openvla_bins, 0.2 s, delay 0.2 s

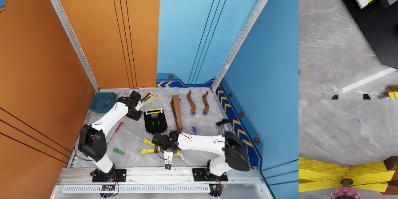R 116 318 796, 2 45 89, -99 -8 6, 21. L -92 125 857, 12 44 89, 91 32 -28, 26. Camera 876, -1 -64 -76

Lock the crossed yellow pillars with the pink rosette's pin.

129 131 130 128 131 131 0 128 128 128 128 128 128 69
